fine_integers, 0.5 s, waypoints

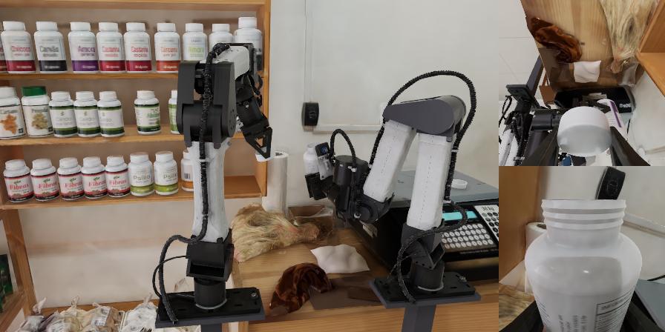R 325 -92 276, 100 2 3, 1 -96 27, 67. L 256 83 366, 6 -37 -93, 100 2 6, 48. Camera -610 228 604, 95 -12 -30, -12 -99 0
32463,-9162,27576,20438,3010,21195,6733,25637,8278,36600,19836,19946,-3213,4796

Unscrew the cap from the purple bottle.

38713,-28734,27938,21283,-880,20839,2712,25574,8306,36589,19844,19955,-3224,448
